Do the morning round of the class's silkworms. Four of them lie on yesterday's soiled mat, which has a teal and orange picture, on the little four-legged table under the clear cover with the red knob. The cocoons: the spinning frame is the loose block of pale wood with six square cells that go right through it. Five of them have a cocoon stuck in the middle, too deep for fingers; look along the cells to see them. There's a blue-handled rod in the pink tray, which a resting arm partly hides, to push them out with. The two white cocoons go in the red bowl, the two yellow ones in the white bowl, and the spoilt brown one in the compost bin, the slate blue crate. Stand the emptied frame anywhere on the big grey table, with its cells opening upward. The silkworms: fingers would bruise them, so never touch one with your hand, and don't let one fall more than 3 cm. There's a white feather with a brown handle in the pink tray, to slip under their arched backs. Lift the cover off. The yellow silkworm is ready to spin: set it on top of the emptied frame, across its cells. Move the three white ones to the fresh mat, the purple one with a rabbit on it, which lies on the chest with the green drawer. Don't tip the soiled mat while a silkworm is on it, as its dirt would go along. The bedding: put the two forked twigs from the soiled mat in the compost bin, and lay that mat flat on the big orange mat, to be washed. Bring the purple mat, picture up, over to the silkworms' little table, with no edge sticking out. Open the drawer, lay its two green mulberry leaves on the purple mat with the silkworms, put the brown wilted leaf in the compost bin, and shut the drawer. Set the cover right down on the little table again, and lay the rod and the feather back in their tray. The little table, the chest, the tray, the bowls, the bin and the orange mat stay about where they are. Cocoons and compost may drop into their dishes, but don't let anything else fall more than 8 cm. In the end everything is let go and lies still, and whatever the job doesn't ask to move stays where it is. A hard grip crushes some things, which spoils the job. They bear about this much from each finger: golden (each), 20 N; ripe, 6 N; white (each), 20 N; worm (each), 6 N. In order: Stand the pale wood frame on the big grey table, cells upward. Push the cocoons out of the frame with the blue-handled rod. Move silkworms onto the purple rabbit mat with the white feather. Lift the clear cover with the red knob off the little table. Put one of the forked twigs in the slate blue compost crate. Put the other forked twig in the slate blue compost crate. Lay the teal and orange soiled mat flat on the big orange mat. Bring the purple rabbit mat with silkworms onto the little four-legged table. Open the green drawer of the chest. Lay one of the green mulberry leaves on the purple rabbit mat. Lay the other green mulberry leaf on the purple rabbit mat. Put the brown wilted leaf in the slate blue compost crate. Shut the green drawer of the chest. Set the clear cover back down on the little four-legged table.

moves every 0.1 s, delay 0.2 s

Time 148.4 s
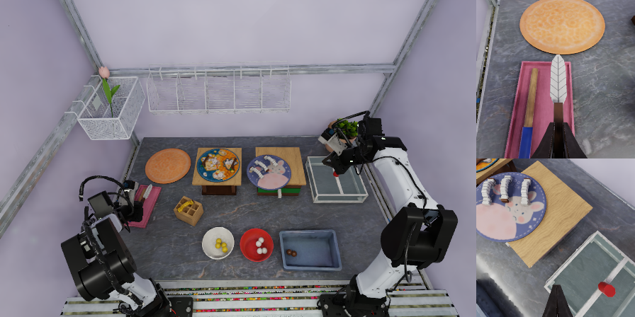C550 R573669384455577546571500570000 L399709366513565575599496487009

L500512500504502500492
L500509500505501500492
L500508500505501500492
L501510499504501500492
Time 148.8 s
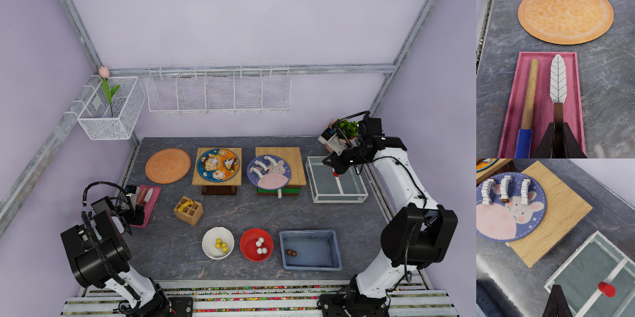C550 R573669384455577546571500570000 L398715367513564576599497486009

L502510497
L503509496502501498492
L504509494
L504508494
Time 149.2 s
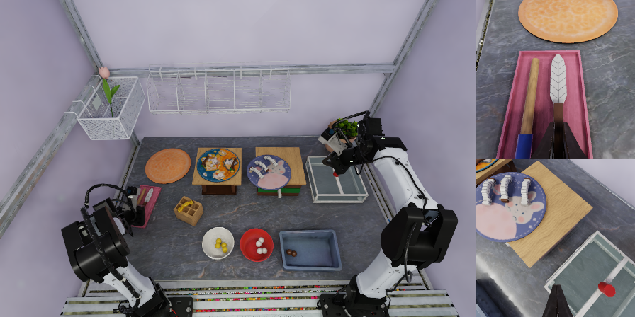C550 R573669384455577546571500570000 L398717368512563577599499486009

L504506494
L504504494
L504503494
L504503494
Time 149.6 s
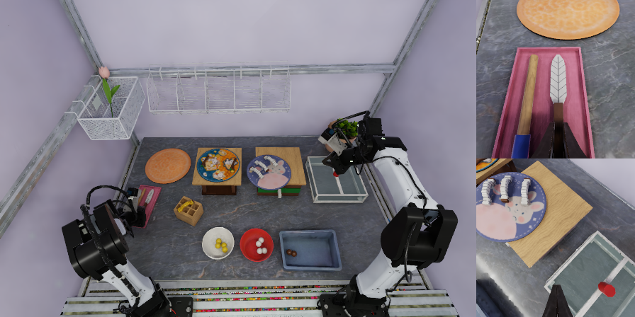C550 R573669384455577546571500570000 L398719368512563577599499486009

L504503494
L503503495
L502501497
L502500499
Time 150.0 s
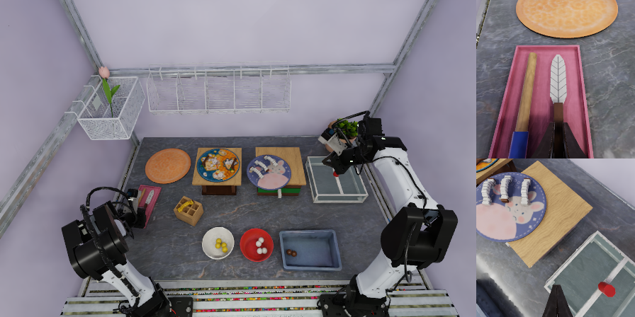C550 R573669384455577546571500570000 L398719367513562577599497485009

hold
hold
hold
L500500500499500500516
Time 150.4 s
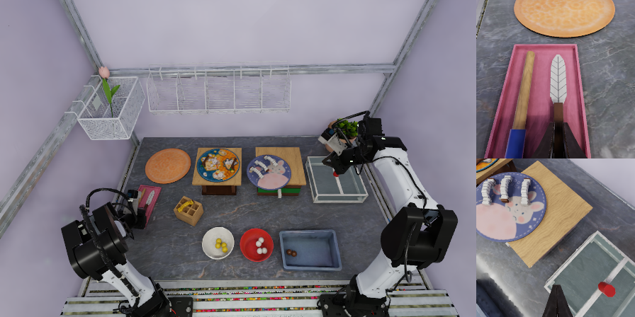C550 R573669384455577546571500570000 L399719366514561578599497485009

L500500500499500500516
L500500500499500500513
hold
hold
hold
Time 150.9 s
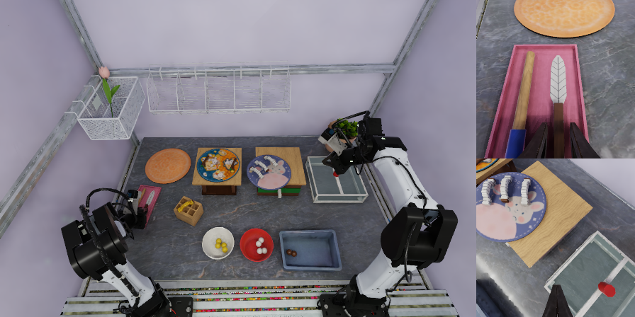C550 R573669384455577546571500570000 L399720366514562578599497485024

hold
hold
L499492502
L498486502
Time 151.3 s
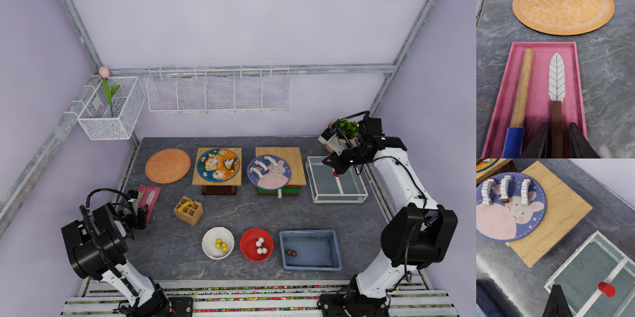C550 R573669384455577546571500570000 L399720366515562577599496485024

L499471502
L500457503
L511446509
L523444513
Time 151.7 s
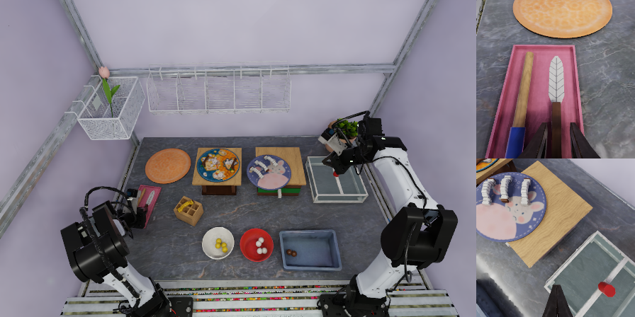C550 R573669384455577546571500570000 L399714366515562577599496485024

L536447517498498498500
L540449517496496497500
L538451518495495497500
L537452519495494497500
